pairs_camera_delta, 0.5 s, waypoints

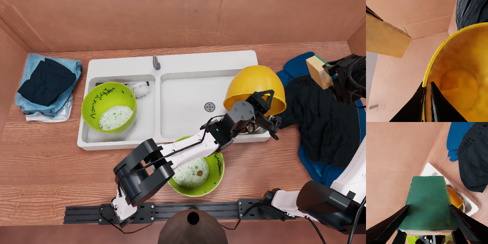R 397 -131 597, -15 -40 90, 52 74 42, 55. L 275 -89 692, 75 -59 29, -13 30 94, 6. Camera 887, -4 -38 -93

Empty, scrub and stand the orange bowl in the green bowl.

R: position x=+0 y=+0 z=+0 grip=-40 | L: position x=-28 y=-75 z=-28 rotation rx=-16.3 ry=+5.3 rz=-14.4 grip=-6
